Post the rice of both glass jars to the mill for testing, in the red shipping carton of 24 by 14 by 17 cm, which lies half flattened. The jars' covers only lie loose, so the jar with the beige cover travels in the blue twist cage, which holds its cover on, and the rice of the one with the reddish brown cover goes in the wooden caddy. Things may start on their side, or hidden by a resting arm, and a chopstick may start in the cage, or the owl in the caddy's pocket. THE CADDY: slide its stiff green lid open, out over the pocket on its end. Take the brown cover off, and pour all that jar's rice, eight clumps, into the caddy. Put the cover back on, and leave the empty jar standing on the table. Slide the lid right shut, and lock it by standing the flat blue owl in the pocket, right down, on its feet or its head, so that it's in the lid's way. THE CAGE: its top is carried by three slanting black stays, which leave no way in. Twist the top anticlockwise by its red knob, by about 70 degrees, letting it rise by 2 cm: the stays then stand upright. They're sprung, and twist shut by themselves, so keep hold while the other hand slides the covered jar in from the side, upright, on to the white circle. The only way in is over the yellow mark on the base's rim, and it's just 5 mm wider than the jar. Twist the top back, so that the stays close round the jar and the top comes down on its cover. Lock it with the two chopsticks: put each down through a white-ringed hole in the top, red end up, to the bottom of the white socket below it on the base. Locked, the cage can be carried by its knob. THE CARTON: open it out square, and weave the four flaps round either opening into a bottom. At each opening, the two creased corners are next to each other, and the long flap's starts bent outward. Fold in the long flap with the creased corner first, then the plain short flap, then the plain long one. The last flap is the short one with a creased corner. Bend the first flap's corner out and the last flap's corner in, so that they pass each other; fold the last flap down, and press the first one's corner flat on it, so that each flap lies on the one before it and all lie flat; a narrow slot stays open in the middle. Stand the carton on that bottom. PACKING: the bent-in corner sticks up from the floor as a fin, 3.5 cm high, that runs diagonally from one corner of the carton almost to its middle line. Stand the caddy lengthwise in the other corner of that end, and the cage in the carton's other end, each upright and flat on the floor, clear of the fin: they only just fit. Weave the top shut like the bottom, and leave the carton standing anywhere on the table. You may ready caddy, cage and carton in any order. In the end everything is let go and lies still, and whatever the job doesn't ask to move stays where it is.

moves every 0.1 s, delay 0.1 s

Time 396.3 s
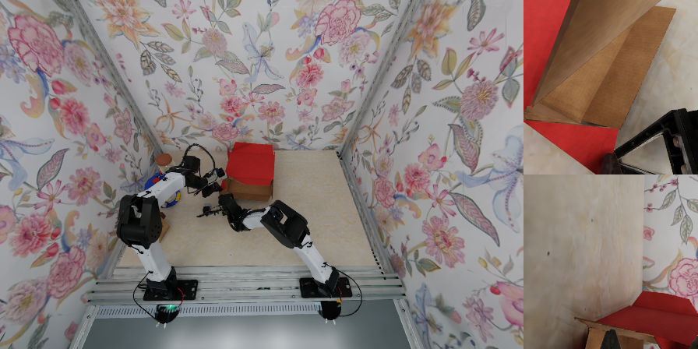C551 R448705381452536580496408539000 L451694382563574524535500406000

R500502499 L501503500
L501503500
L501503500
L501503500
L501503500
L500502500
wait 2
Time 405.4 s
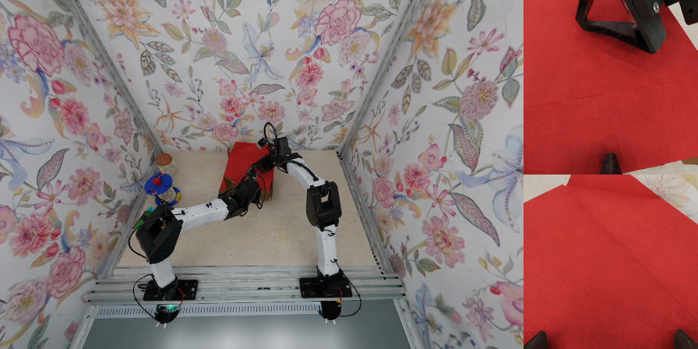C551 R499681418444563554570500572090 L491687381521554582597501474000

R504537483487501495500 L499521519515497498500
R504537482487501495500 L500516522515497497500
R504538482486500495500 L501512523515497496500
R504538481486500496500 L499503528516497494500
R503538480486500496500 L495496532518496493500
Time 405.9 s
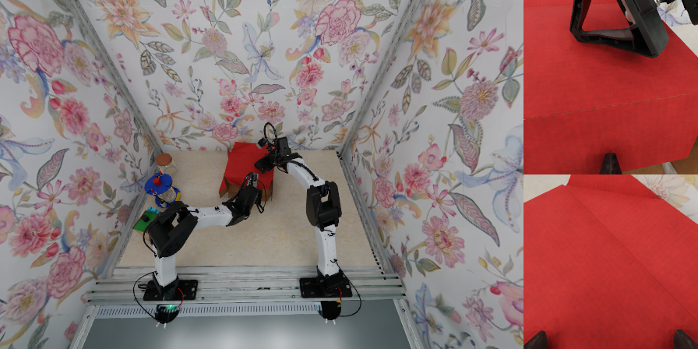C551 R499681418444563554570500572090 L494692387524536590597500474000

R504539481486500495500 L492496525513496495500
R506541481485501495500 L491496517509496497500
R507539483486502495500 L493506485503498501500
R508536485487502495500 L496517458499499503500
R507529489490502495500 L504524444498494504500
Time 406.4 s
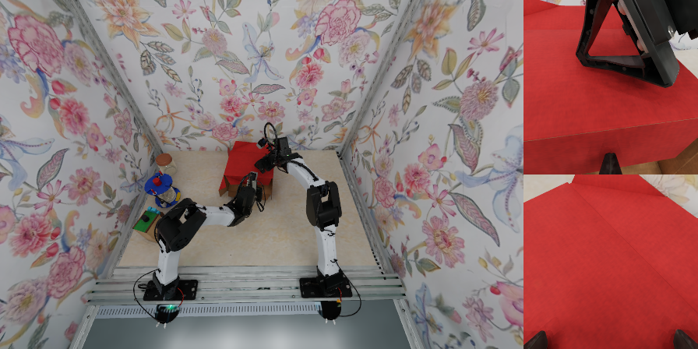C551 R499681418444562554570500572090 L493692390524525594597499476000

R506522492492503496500 L517517442501490502500
R504509495496502498500 L526511451504484499500
R502495498499502499500 L522518459505477499500
R501496498 L523524476503478500500
R501496498 L523527486501481503500
